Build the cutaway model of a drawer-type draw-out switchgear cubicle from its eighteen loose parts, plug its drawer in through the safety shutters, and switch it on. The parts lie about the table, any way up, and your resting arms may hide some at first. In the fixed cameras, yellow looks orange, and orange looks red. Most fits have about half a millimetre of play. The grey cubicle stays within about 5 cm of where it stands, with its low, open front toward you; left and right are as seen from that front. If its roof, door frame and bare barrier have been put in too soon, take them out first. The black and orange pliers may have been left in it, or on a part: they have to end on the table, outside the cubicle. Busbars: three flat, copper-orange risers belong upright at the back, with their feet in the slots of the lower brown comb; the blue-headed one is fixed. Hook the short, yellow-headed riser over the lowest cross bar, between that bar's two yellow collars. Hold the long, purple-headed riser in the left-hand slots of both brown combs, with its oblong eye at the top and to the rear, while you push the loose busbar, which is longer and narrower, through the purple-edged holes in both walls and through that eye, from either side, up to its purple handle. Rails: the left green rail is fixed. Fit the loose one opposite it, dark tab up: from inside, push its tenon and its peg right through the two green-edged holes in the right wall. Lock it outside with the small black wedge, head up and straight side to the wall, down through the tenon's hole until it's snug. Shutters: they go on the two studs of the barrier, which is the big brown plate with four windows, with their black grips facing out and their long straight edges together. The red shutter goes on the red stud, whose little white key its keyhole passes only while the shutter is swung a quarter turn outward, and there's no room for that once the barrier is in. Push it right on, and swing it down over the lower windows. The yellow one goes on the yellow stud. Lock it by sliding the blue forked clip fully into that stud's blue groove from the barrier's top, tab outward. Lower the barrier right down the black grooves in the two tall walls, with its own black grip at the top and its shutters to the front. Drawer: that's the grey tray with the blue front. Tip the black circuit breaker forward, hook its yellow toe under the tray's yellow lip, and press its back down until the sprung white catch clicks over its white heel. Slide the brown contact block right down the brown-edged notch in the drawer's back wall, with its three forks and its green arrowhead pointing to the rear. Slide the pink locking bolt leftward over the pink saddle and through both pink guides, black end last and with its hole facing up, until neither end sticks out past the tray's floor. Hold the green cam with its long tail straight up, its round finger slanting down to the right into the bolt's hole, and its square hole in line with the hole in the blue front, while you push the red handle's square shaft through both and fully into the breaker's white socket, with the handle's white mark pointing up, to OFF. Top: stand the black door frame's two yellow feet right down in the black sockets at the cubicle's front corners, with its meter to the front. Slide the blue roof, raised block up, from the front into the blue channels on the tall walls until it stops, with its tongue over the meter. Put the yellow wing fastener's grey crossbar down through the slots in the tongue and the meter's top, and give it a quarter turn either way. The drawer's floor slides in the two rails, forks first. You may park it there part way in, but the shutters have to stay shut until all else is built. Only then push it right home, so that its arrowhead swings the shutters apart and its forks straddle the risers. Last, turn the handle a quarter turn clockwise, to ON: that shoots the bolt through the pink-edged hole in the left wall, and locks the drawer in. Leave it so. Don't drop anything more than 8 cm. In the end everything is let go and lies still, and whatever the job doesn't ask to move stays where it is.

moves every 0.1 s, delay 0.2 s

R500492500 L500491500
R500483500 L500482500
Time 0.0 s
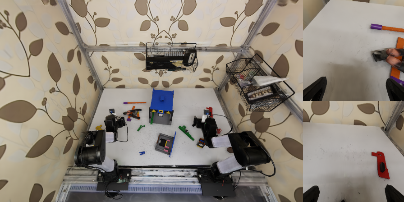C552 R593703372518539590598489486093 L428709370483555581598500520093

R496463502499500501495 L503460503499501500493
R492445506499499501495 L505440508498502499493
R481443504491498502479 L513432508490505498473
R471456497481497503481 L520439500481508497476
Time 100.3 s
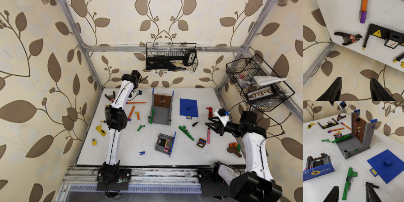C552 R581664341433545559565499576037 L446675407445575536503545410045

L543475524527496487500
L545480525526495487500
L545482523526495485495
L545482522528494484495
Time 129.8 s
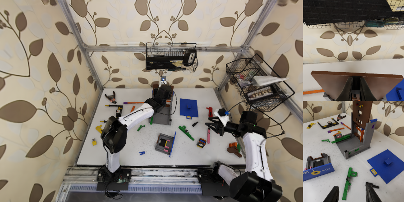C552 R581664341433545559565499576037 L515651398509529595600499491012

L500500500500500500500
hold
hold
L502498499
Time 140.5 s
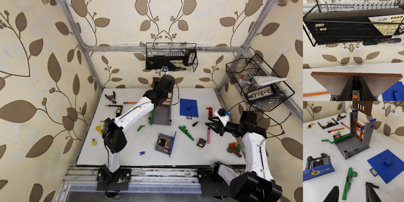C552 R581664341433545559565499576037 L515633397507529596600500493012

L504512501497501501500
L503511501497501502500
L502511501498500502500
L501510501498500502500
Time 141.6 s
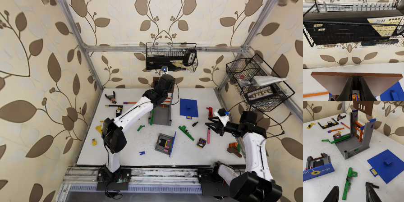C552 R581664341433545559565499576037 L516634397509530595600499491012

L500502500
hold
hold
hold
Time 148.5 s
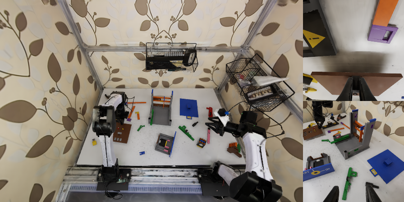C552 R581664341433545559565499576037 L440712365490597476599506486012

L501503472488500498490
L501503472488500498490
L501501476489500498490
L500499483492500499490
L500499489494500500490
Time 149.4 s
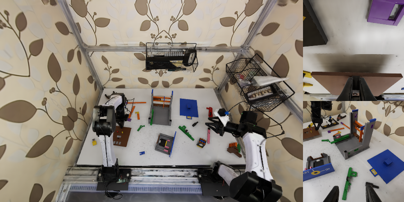C552 R581664341433545559565499576037 L440713358492594466599503485012

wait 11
L500502502
L501505502
L501507503
L501510503
L502511504
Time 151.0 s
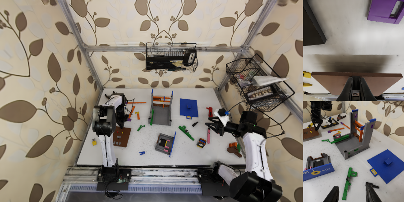C552 R581664341433545559565499576037 L440714358492594466599503485012

L502513503
L502515503500499500490
L502516502
L502517501
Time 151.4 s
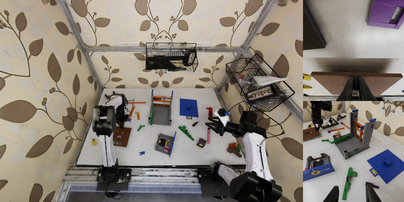C552 R581664341433545559565499576037 L440715359492594467599503485012

L503516501
L502513501
L502510502
L502508502
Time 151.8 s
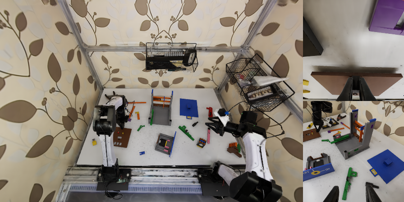C552 R581664341433545559565499576037 L440718359492594467599503485012

L502507501
L502507501
L502507500
L502506500
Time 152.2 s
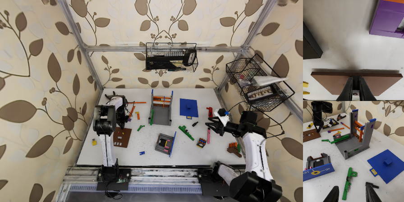C552 R581664341433545559565499576037 L440719359492594468599503485012

L501504501
L501503502
L500503502
L500502503
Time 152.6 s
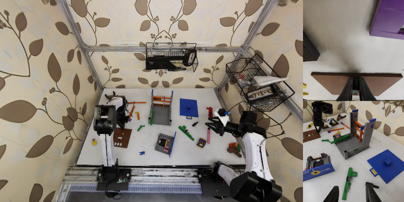C552 R581664341433545559565499576037 L440719358492594466599503486012

L500500500500500500490
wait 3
L500500500500500500514
L500500500500500500512
L500500500500500500510
L500498499
L500497498
L500497498
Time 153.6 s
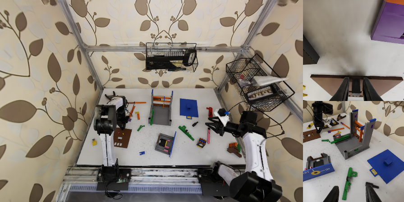C552 R581664341433545559565499576037 L440720359492594466599503487023

L500497498
L500497498
L500492501
L500488504501501500500
L501481507
L501477510
L501473509
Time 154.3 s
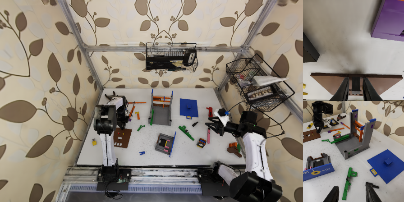C552 R581664341433545559565499576037 L440719359492594466599503487023

L501471506499501500500
L501478501
L501486499
L501494496
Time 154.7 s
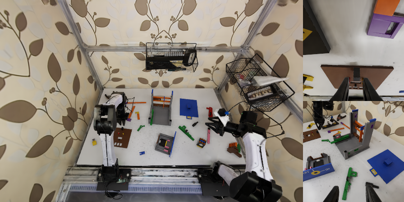C552 R581664341433545559565499576037 L440712363492594468599503487023

L501495498
L501496500
L501496501
L501497502
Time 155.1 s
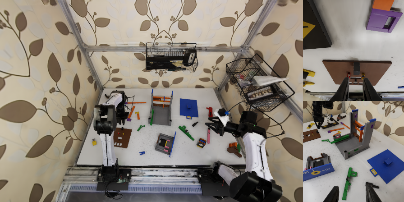C552 R581664341433545559565499576037 L440711361492594466599503487023

L501498502
hold
hold
hold
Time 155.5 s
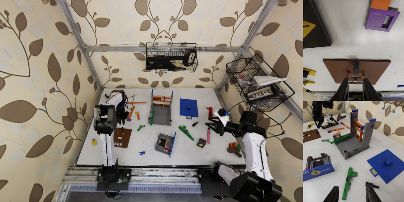C552 R581664341433545559565499576037 L441710362492594466599503486023

hold
L508499509504497501500
L515497518507494502500
L525495527511491502510
L530495532513488502510
L529498531513487502506
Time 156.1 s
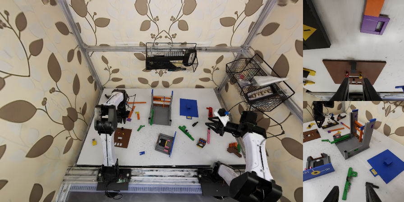C552 R581664341433545559565499576037 L444708366491595471599505487027

L530498531513485501507
L532497532514484499507
L532496532514484499500
L533497531514485498500
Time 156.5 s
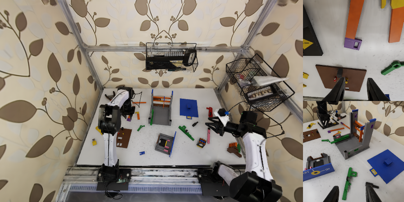C552 R581664341433545559565499576037 L453705372492598481600507496037

L530499528512486497500
L527501524511487497500
L522502522509488497500
L516502519508490497500
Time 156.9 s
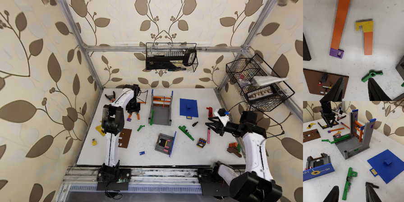C552 R581664341433545559565499576037 L464703379495600492600505508038

L510507516506492498500
L504512512505494499500
L502514510504496499500
L501517507503497499500
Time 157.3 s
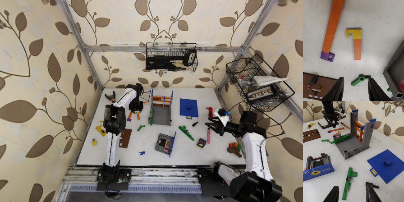C552 R581664341433545559565499576037 L468703381497600496599504514038

L501517506502498499500
L501517506
L501516507502498499500
L501514506
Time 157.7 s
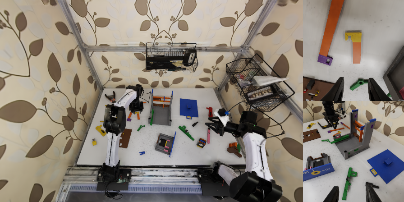C552 R581664341433545559565499576037 L468706382497600498599503515038

L500512505
L500510504
L500509504
L500509503
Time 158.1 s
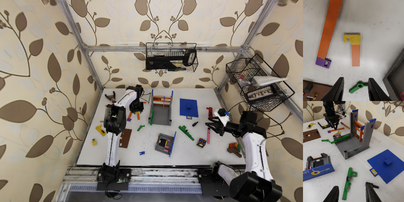C552 R581664341433545559565499576037 L468707383498600498599503515038

L500509503
L500508503
L500505503
L500502502
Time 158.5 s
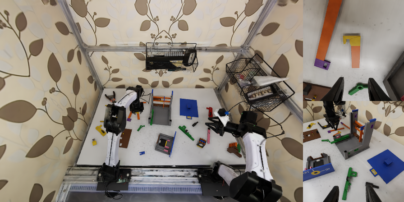C552 R581664341433545559565499576037 L468709383498600498599502516038

hold
hold
hold
hold
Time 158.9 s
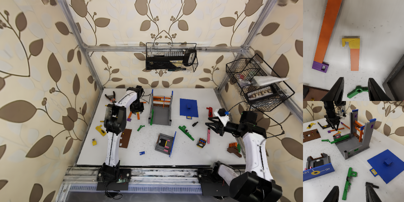C552 R581664341433545559565499576037 L468709384498600499599502517038

L499507499
L498515499
L498519499500500501500
L499518502
L500516504
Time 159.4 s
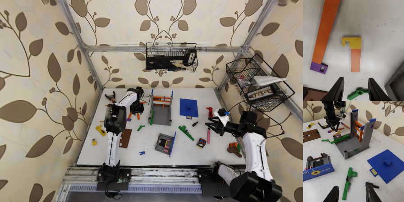C552 R581664341433545559565499576037 L468713382498600497599503517038

L500511504
L500509504
L500508503
L500510503
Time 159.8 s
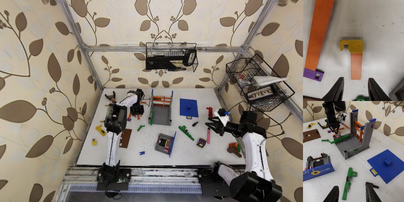C552 R581664341433545559565499576037 L468717382498600498599502517038

L499509501
L499509502
L499508502
L500506502
